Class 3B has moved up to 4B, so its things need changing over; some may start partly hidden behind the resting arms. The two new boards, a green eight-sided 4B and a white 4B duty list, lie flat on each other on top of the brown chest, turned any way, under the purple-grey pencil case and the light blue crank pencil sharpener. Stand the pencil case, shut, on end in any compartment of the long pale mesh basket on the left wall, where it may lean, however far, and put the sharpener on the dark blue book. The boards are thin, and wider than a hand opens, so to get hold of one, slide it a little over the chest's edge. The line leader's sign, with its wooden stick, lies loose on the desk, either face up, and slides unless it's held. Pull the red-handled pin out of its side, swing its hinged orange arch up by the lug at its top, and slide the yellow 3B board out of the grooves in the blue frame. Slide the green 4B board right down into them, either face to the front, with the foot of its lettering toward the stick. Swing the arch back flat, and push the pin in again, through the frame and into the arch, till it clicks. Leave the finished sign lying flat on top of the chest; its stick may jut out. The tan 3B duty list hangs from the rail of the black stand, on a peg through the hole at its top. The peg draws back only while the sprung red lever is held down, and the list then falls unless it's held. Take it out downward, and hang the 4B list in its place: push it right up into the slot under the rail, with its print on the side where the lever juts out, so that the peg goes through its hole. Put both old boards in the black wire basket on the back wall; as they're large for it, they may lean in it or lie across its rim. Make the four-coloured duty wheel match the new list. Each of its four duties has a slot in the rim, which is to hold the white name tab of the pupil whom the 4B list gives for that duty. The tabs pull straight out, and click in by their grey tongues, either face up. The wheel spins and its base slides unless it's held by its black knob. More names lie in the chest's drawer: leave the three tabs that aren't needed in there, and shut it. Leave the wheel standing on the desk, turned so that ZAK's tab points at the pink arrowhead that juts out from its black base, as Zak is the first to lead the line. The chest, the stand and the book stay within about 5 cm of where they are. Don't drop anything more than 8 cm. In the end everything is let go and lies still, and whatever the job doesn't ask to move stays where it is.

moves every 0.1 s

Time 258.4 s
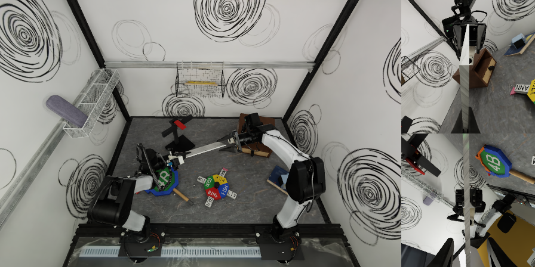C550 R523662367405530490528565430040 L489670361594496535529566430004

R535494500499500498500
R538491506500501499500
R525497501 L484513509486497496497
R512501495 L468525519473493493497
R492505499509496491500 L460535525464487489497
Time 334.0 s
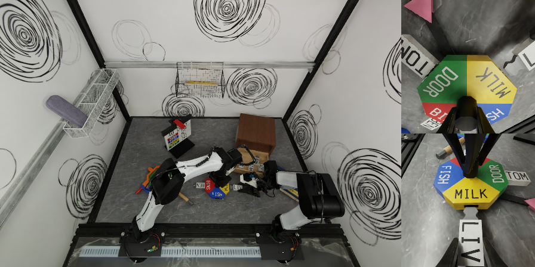C550 R550714336415552505507502600027 L523708339502600500566499425026

L496502499
L496502498
R498501500 L496502499
R496502501 L496502499
R496502501 L496502498
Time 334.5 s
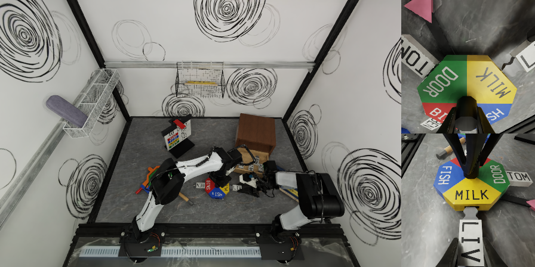C550 R549715336415552505506502600027 L523708339502600500566499425026

R497502502 L496502498
R498502502 L496502499
R499503502 L496502499
R499503501 L496502498
R499503501 L496502499
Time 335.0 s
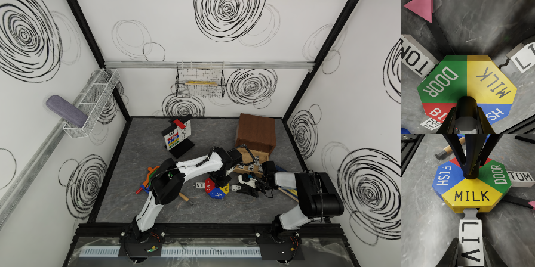C550 R548715336415552505507502600027 L523708339502600500566499425026

R499503501 L496502499
R499503501 L496502499
R499503502 L497502499
R499504501 L497502499
R499504501 L498502499
